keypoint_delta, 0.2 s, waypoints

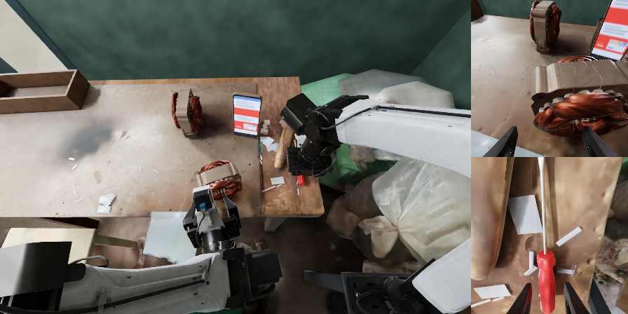R 162 546 221, 1 100 -1, 100 -1 -3, 35. L -80 495 128, -23 42 88, 97 1 25, 69. Camera 563, -3 90 44, 100 4 0

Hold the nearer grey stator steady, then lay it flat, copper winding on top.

R496457532489500506505501494 L498513519487501500497499496
